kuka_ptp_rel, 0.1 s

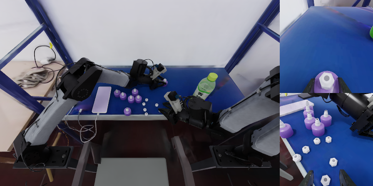R joints 58 99 13 61 7 3, 210 -107 46, 59 70 -41, 77 -64 0, 39. L joints -45 152 106 22 34 14, 396 -137 27, 13 -93 -33, -99 -14 0, 32. Camera -83 4 550, 60 0 -80, 0 -100 -1

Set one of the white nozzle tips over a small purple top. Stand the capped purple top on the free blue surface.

L: GRIP(50.2)
